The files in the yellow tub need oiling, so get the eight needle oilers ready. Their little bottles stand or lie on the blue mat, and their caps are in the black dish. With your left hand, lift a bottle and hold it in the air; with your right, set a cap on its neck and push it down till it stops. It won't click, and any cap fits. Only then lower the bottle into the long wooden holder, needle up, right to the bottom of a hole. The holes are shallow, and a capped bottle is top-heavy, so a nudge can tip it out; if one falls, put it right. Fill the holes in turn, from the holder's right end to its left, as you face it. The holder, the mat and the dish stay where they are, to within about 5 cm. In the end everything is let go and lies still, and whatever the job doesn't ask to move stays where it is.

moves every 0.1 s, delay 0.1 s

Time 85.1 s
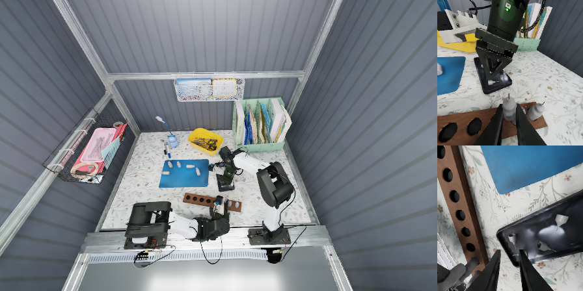C551 R506712349472596493529516594027 L509704323539528588592485464020

R496491510517482505500 L483522501500498514500
R494493506510490506500 L483523501500498514500
R492489506507495506500 L483522501501498514500
R491486506506497507500 L484519500500498513500
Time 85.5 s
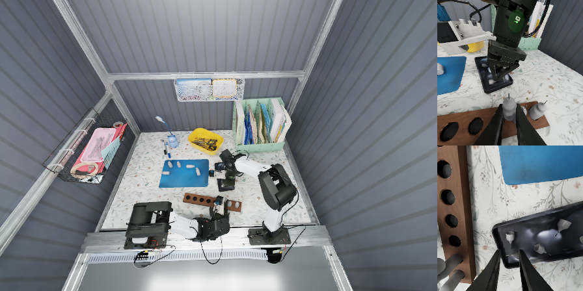C551 R508715349475597498512505599027 L508706323538529588593487464020

R491484507506498507500 L487514500500499510500
R491484506505499507500 L491508500500499507500
R491483506505499506500 L495505500500500504500
R491483506505499506500 L498502500
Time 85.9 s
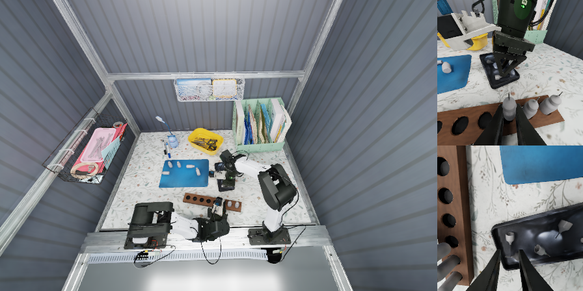C551 R508715349475597499511504599027 L504709324534532589594496466020

R491484505504499506500
R492488504503499505500
R494493502501499504500
R495496502 L501499500
